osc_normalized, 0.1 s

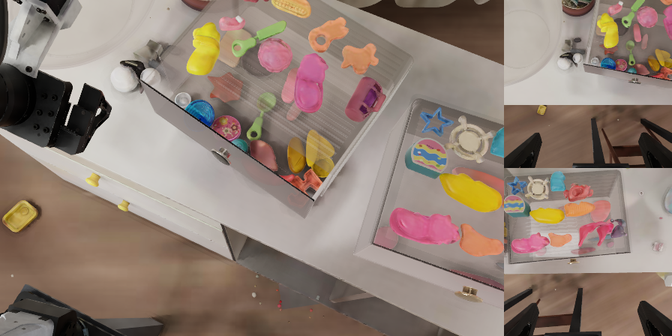R 269 -298 307, 47 -1 -88, 0 -100 1, 95. L 275 293 301, 47 0 -88, -1 -100 -1, 95. Camera 153 7 779, 27 13 -96, 43 -91 0

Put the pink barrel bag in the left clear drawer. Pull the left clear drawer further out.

[0.049, 0.056, -0.022, 0.001, -0.002, -0.005, -0.42, 0.019, -0.061, -0.043, 0.001, -0.006, -0.019, -0.27]
